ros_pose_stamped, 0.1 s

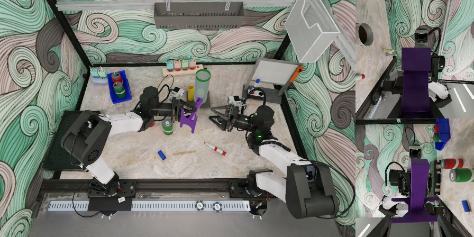R 245 -125 225, 32 95 0, -1 0 -100, 59. L 262 -48 218, -5 -100 -6, 2 -6 100, 28. Camera -157 2 876, 51 2 -86, 0 -100 -2
right_pose: {position: {x: 0.2449, y: -0.1255, z: 0.2249}, orientation: {x: -0.697, y: 0.118, z: -0.114, w: 0.698}}
right_gripper: {position: 0.0591}
left_pose: {position: {x: 0.2617, y: -0.0476, z: 0.2184}, orientation: {x: 0.729, y: -0.010, z: -0.024, w: 0.684}}
left_gripper: {position: 0.0280}

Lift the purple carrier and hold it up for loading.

right_pose: {position: {x: 0.2449, y: -0.1255, z: 0.2249}, orientation: {x: -0.698, y: 0.117, z: -0.115, w: 0.697}}
right_gripper: {position: 0.0589}
left_pose: {position: {x: 0.2478, y: -0.0474, z: 0.2299}, orientation: {x: 0.708, y: -0.027, z: -0.014, w: 0.706}}
left_gripper: {position: 0.0000}
